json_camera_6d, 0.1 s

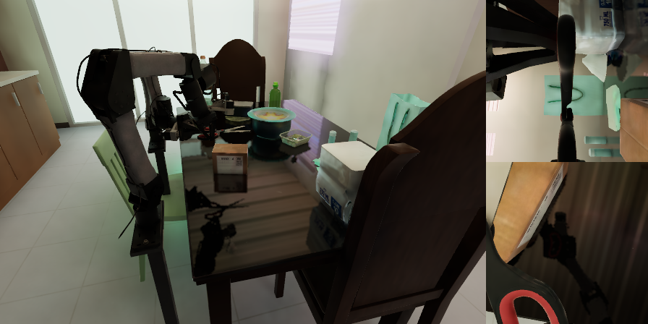R -110 -87 840, 28 80 53, 44 38 -81, 10. L -152 -120 922, 89 21 -40, 0 89 46, 10. Camera 501, 0 -88 -47
{"right": {"position": [-0.110, -0.087, 0.840], "rotation": [0.850, -0.467, 0.245, 0.444, 0.384, -0.809], "gripper": 0.010}, "left": {"position": [-0.152, -0.120, 0.922], "rotation": [-0.453, 0.409, -0.792, -0.001, 0.889, 0.459], "gripper": 0.010}}

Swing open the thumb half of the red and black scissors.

{"right": {"position": [-0.097, -0.083, 0.841], "rotation": [0.698, -0.563, 0.443, 0.680, 0.324, -0.658], "gripper": 0.000}, "left": {"position": [-0.153, -0.117, 0.926], "rotation": [-0.445, 0.431, -0.785, -0.001, 0.876, 0.482], "gripper": 0.000}}
